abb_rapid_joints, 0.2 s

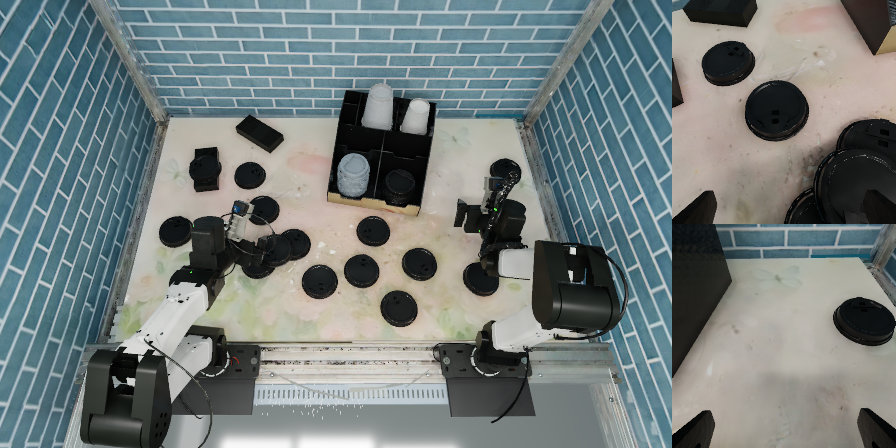R joints -7 89 22 41 -3 -4, 381 -338 74, 89 -5 -46, -4 -100 4, 94. L joints -5 55 17 0 8 12, 285 251 88, 75 -22 -62, -34 -94 -8, 94. Camera -139 46 936, 47 -1 -88, 0 -100 1
T_ROB_R: MoveAbsJ [-6.7,88.7,21.7,40.8,-3.1,-3.7], vmax, fine, tool0;
T_ROB_R: g_MoveTo 93.8;
T_ROB_L: MoveAbsJ [-5.4,55.4,17.3,-0.2,8.2,12.4], vmax, fine, tool0;
T_ROB_L: g_MoveTo 94.2;

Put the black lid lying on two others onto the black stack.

T_ROB_L: MoveAbsJ [-8.2,52.8,21.0,-11.5,12.7,15.7], vmax, fine, tool0;
